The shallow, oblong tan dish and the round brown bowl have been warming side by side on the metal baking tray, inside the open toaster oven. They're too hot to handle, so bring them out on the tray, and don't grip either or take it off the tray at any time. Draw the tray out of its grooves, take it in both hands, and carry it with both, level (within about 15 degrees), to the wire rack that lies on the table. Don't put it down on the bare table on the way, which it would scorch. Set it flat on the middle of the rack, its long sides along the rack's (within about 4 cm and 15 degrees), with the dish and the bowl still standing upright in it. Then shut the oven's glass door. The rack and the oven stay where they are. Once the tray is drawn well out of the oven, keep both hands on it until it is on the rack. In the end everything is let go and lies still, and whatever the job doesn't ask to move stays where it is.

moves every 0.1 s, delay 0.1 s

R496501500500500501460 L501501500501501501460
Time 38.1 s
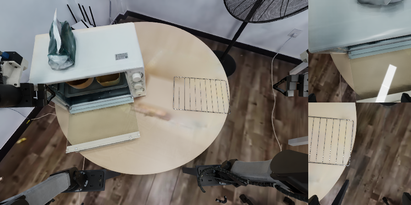C566 R613608313500588547600498505093 L403608303498588548600501503093

R492503500500501502460 L501501499501502501460
R478507500500502505460 L503504499503505504460
R465508500500503507476 L505504498505507507473
R462503500501503506486 L506502497506508508483
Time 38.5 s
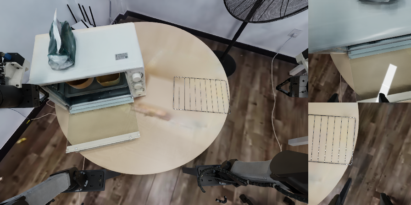C566 R609613313496589544600503504033 L404611303497588548600503500032

R461500500503505507500 L506501499508510509500
R462502500503507507500 L504502501508510509500
R458506500502507509500 L505505502508511510500
R470502501502506507500 L503501504506509508500
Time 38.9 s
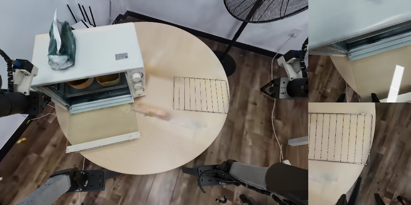C566 R595616313490589544599510503031 L406613301496585553599510491028

R471502502503507507500 L503501505507509509500
R468503503503507507500 L503503506507510509500
R458506502502506509500 L505507504507511510500
R470501502503506507500 L503502504506509508500
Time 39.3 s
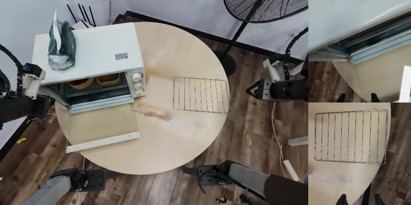C566 R583620313484589544598518500031 L408616301496582557597517482028

R472501502503507507500 L503501506507509509500
R469503503503508508500 L503503508507509509500
R460506502502507509500 L505508507507511511500
R471502502503506507500 L503503507506508508500
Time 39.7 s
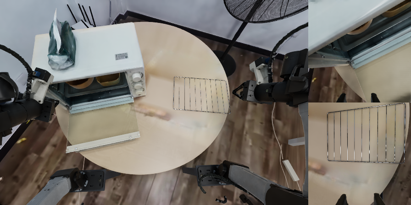C566 R572623313479588544597525496031 L409619302495580560593525474028

R473501504503507507500 L503502508507509509500
R469503504503508508500 L503503510507509509500
R460506503503507510500 L505508510507511511500
R471502503503507508500 L503504509506509508500
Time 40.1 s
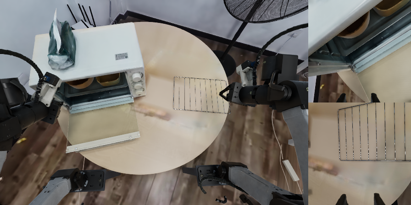C566 R561628312474586543594532493031 L411623303495577563589533467028

R473500506504508508500 L502503510507509509500
R470501507504508509500 L503504512507509509500
R461505505504507510500 L505508512507511511500
R472501505504506509500 L504503511506509508500
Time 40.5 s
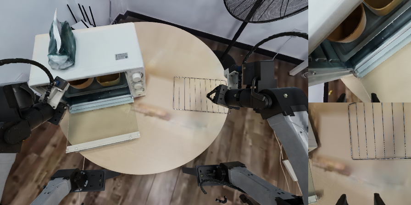C566 R550632312469585543591539490031 L412627305495575566582540460028

R472499507504508509500 L503503512507509509500
R469499508505508510500 L503504514508509509500
R459503505504507511500 L505509514507511511500
R470500505504506509500 L504505512506508509500
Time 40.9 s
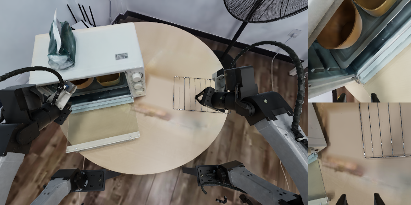C566 R539636311463582543588546487031 L413632307495573568575547454028

R471497508505508510500 L504503514507509509500
R468498509505508511500 L504504515508509509500
R460503507504508512500 L505510516507511510500
R469501507503507510500 L505506513506509508500
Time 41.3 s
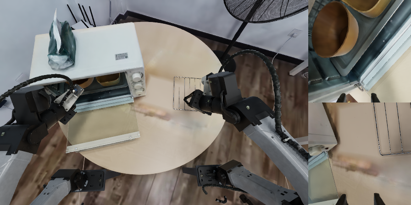C566 R528638311458579545583554484031 L415636310496571571567555449028

R470501509503508510500 L505504515507509509500
R466502510504508511500 L506506517507509510500
R459506507503507512500 L506512517506511511500
R468503507503506509500 L504508514505508508500
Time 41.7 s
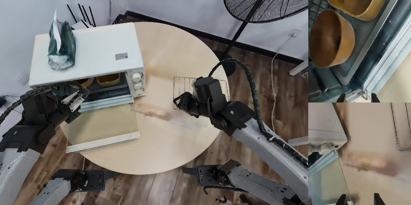C566 R518642310453575546577560481031 L416640313497568573557561445028

R469501509504508510500 L504506515506508508500
R465499509505508512500 L506505517507509509500
R458504506504508513500 L507511518507511511500
R468502507503507511500 L505508514506509508500
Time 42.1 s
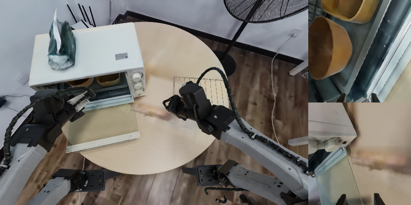C566 R507646310449572548572566478031 L418645316498567575547567442028

R468499508504508512500 L505506515507509509500
R465498508505508513500 L506504518508509509500
R457502505504508514500 L507509519507511510500
R467501505503507511500 L505506515505509508500
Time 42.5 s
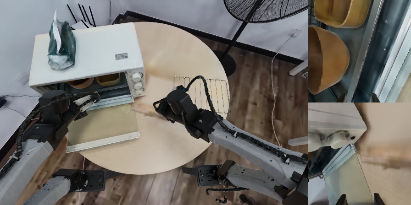C566 R496650309445567550565572475031 L419650320498564576536572440028

R468499507504507512500 L505504515506509508500
R470496508505508512500 L506502516507509508500
R467499506504507512500 L507505515506509507500
R471500504503506511500 L508506514505509507500
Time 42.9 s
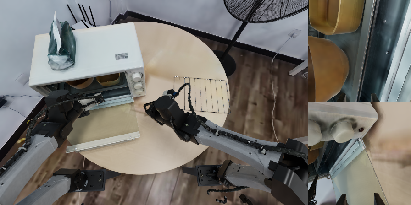C566 R486653309442562552558577473031 L419654323499563578526575440028

R477496506504506510500 L507501512505508505500
R481493507504506509500 L507500511505507504500
R483493506504505508500 L506500509504507503500
R485494505503504507500 L507501508503506502500
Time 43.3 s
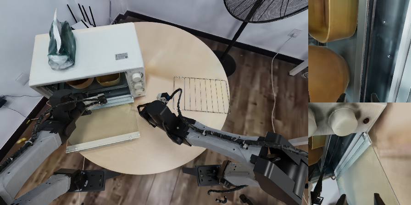C566 R480655309440558554552580472031 L420655326499561579519578440028

R486493505503504506500 L507501506503506502500
R487493505503504506500 L506501506503505501500
R486493505504503506500 L507501505502505501500
R486492505504503506500 L507502506502505501500
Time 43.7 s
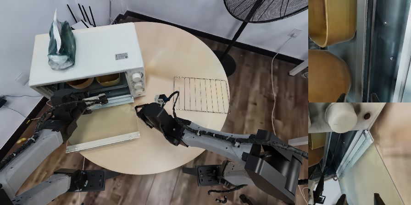C566 R478657308439557555549582471031 L420656328499560580515579441028

R489490505504503505500 L507501504502505501500
R492489505503503504500 L506500503502504500500
R493489506503502504500 L506499502502504499500
R494489506503502503500 L506499502501504499500
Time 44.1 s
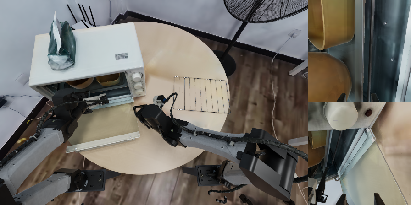C566 R476657308439555556548583471031 L420656328500559580513580441028

R494489505503502503500 L506500501501503499500
R494490505503502503500 L505500501501503499500
R494490504503501503500 L505500501
R496493503 L504500501
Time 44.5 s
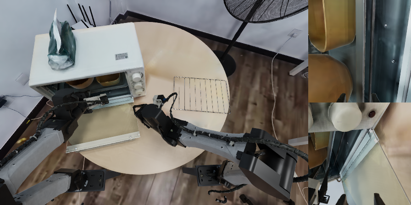C566 R475656309438553558546584472031 L421656329501559581512580441028

R498496502 L502500500
R499498501
hold
hold
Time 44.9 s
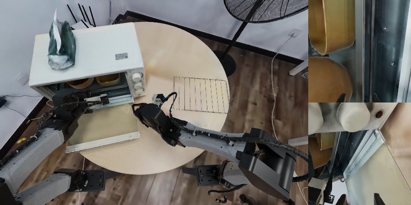C566 R475654310438552559545585473031 L422656329503559581512580441028

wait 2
L500503504
L500506507
L501512515
L501514520
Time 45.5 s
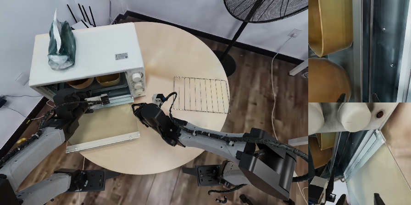C566 R475654310438552559545585473031 L422659330503560580512579440028

L501512526
L501505530504500500500
L501507523
L500504516
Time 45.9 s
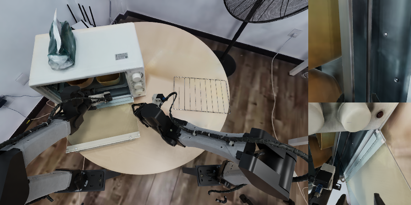C566 R475654310438552559545585473031 L422664337503559580512580441028

L500499510501500499486
L500497507501500499486
L500499504500500500478
L500502502498500500485
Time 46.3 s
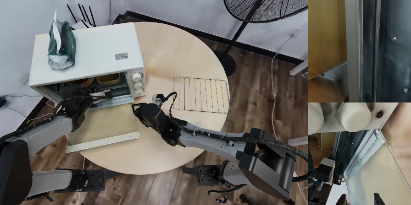C566 R475654310438552559545585473031 L422663339503557582512582443010

L499504501497500500491
L499504501497499500491
L500504501498500500491
L500504500
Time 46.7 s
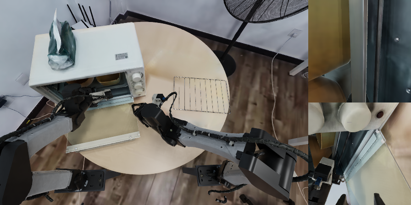C566 R475654310438552559545585473031 L422663339503557582512581443010

L499504499
L500504498
L502503492
L503504486
L505504476
L507504466
L508504461
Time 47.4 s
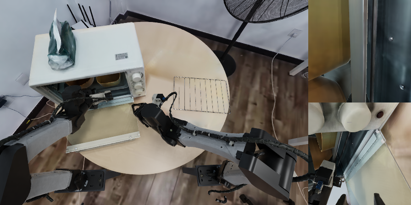C566 R475654310438552559545585473031 L423663335503557582511581443010

L508503459
L508503462
L507502466
L505502472
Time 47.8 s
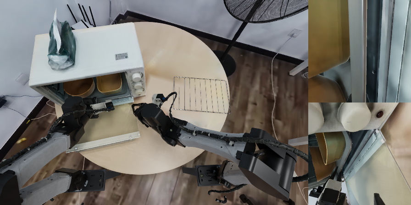C566 R475654310438552559545585473031 L426664323503558582511581442010

L503502481
L502501485
L502501486
L502501485
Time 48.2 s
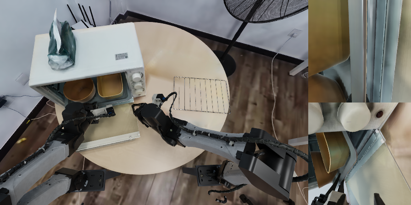C566 R475654310438552559545585473031 L427664318503558581511581442010

L502501485
L502501487
L502501488
L501501489
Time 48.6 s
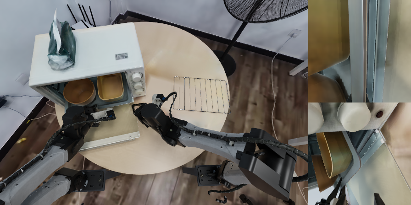C566 R475654310438552559545585473031 L428664315503558581512581442010

L501500490
L501500492
L500500494
L500501496
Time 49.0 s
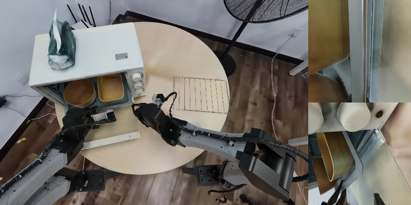C566 R475654310438552559545585473031 L428664313503558581512580442010

L500501496
L500500497
L499500497
L499500497
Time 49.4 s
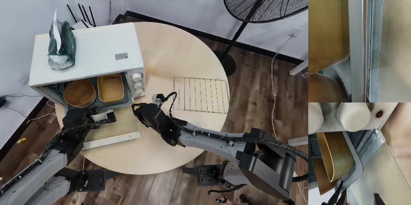C566 R475654310438552559545585473031 L428664313503558581512580442010

hold
hold
hold
hold
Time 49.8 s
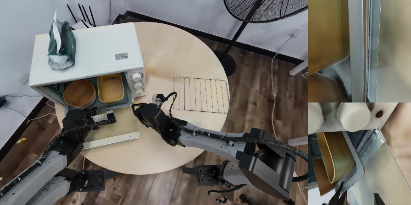C566 R475654310438552559545585473031 L429664312503558581512580442010

R497503503
R494506505
R489509510
R486507513
R485501514502500503500
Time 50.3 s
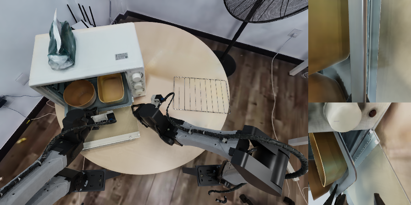C566 R473660311439555557548583471031 L429664312503558581512580442010

R487498513502500504500
R489496513502501504500
R491496513502501503500
R492497512502501503500
